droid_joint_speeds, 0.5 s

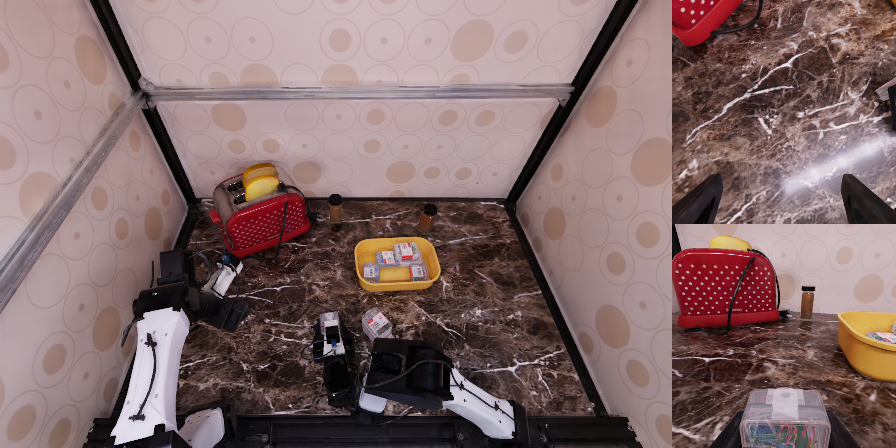R joints 77 140 53 84 68 2, 254 74 51, 99 13 -1, 13 -99 2, 49. L joints 12 62 53 -58 18 34, 243 306 173, 44 -22 -87, -43 -91 1, 87. Camera -123 64 895, 65 -1 -76, 0 -100 0

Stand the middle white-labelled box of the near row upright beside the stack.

[0.00, -0.01, 0.00, 0.00, 0.02, 0.00, 0.15, 0.00, 0.00, 0.00, 0.00, 0.00, 0.00, 0.07]
